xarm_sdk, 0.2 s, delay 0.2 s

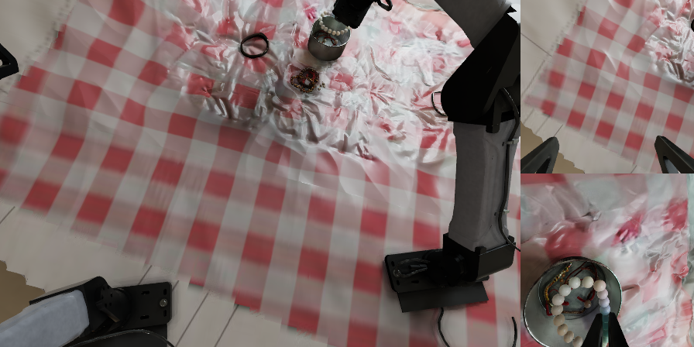R 586 -208 88, 46 4 -88, 75 -55 37, 7. L 277 351 309, 48 1 -88, 0 -100 -1, 92. Camera 48 73 547, 32 -9 -94, -11 -99 6
right.set_servo_cartesian([586.0, -207.7, 87.6, 157.4, -16.5, 60.6])
right.set_gripper_position(64)
left.set_servo_cartesian([276.9, 351.3, 309.2, -179.2, -28.8, -0.5])
left.set_gripper_position(850)

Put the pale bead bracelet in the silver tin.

right.set_servo_cartesian([584.5, -206.2, 37.9, 160.4, -14.1, 59.8])
right.set_gripper_position(0)
left.set_servo_cartesian([276.8, 351.3, 309.3, -179.2, -28.9, -0.6])
